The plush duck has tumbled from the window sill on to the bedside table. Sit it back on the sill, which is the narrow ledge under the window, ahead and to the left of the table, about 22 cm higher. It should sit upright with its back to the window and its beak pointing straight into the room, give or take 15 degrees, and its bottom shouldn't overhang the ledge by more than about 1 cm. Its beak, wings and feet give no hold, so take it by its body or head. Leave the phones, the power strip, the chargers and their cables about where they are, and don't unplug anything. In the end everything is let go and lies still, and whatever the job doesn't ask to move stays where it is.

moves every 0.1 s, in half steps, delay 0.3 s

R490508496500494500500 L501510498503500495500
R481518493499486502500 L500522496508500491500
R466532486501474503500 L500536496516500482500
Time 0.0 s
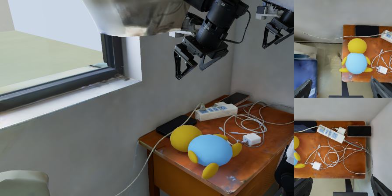C523 R610551484470590532574502567092 L525553410468586540575497566092

R455544477501464503500 L503540495521504478500
R449550468500454504500 L509544496529506473500
R446550462500448504500 L513548499534508472500
R465532466500458504500 L516526505528510482500
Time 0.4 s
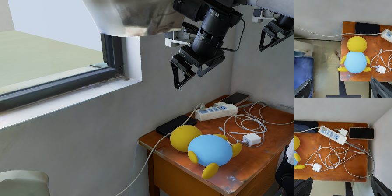C523 R606555485467589531571502571092 L524559409475588541572489568092

R463532465500456504500 L516524508531510481500
R452538468503452507500 L510532506534510479500
R462532469501460506500 L507526504528508482500
R462540467501456503500 L506530509531508481500
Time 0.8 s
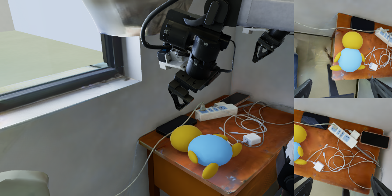C523 R597563482460589522555504584092 L524569407489586550568470567092

R450548467500452504500 L503540507534508476500
R460544470499460502500 L504534505526506481500
R459552467498458499500 L501538506529508480500
R450550467498452503500 L501538506534506479500
